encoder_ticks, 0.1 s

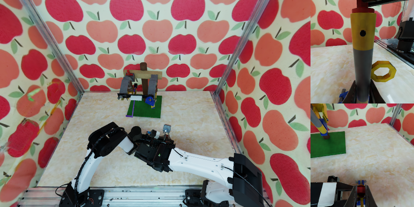R joints 67 84 59 -53 61 76, 240 -114 177, 84 -27 -47, -29 -96 2, 13. L joints -42 138 56 82 59 1, 253 -114 67, -19 -98 0, -98 19 -3, 20. Camera -59 -56 798, 65 0 -76, 0 -100 0
2810,3004,2715,1444,2743,2909,13,1567,3613,2688,2978,2721,2055,20

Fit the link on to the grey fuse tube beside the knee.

2810,3006,2717,1443,2744,2911,39,1568,3614,2687,2981,2726,2047,31
